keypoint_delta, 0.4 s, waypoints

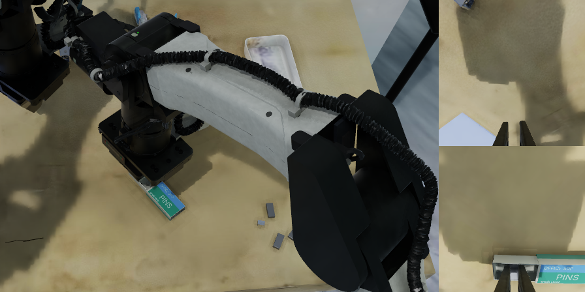R -2 685 357, 0 100 -1, 70 -1 -71, 8. L -152 642 428, 2 100 4, 84 0 -55, 11. Camera 703, 12 85 51, 99 -14 0

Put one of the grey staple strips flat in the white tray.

R501504500489501509510500488 L500500500496500502504500497
